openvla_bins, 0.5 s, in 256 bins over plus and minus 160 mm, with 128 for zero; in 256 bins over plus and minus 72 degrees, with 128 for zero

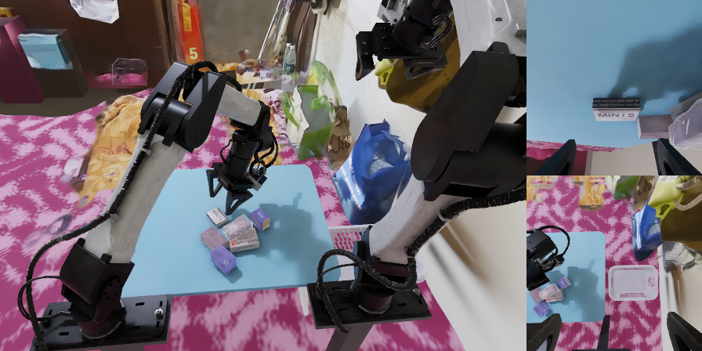R 224 -189 581, -7 31 95, 100 -4 9, 94. L -107 68 809, -38 84 39, 61 54 -58, 73. Camera 649, 4 -74 -67

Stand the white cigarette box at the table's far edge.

128 128 128 128 128 128 255 128 129 128 128 128 128 195
